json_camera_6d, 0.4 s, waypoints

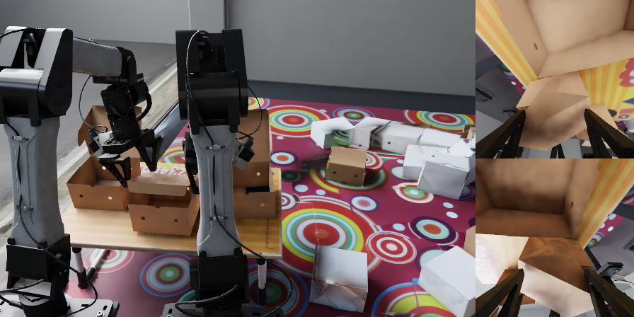R -92 45 873, -18 91 37, 17 40 -90, 88. L -216 35 888, 20 93 32, 44 -38 81, 87. Camera 579, 0 -86 -50
{"right": {"position": [-0.092, 0.045, 0.873], "rotation": [0.967, 0.101, 0.232, 0.174, 0.401, -0.899], "gripper": 0.088}, "left": {"position": [-0.216, 0.035, 0.888], "rotation": [-0.874, 0.021, 0.486, 0.443, -0.377, 0.814], "gripper": 0.087}}

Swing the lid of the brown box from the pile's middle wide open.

{"right": {"position": [-0.082, 0.034, 0.875], "rotation": [0.929, 0.000, 0.370, 0.329, 0.458, -0.826], "gripper": 0.088}, "left": {"position": [-0.230, 0.023, 0.897], "rotation": [-0.809, -0.076, 0.583, 0.557, -0.417, 0.718], "gripper": 0.088}}
